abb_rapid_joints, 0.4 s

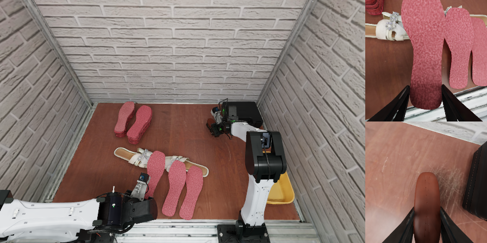R joints 2 119 77 -12 -12 -16, 511 -252 51, 57 23 -79, 38 -93 0, 43. L joints -81 70 39 -45 -31 -60, 120 96 91, 53 -12 -84, -28 -96 -3, 57. Camera -52 -57 802, 63 -1 -78, 0 -100 1
T_ROB_R: MoveAbsJ [2.0,118.5,77.5,-12.2,-12.2,-16.2], vmax, fine, tool0;
T_ROB_R: g_MoveTo 42.6;
T_ROB_L: MoveAbsJ [-80.7,70.2,39.1,-45.0,-30.5,-60.2], vmax, fine, tool0;
T_ROB_L: g_MoveTo 56.6;

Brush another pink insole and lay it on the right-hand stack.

T_ROB_R: g_MoveTo 28.3;
T_ROB_L: MoveAbsJ [-65.2,76.1,45.6,-38.7,-26.6,-37.6], vmax, fine, tool0;
T_ROB_L: g_MoveTo 45.9;
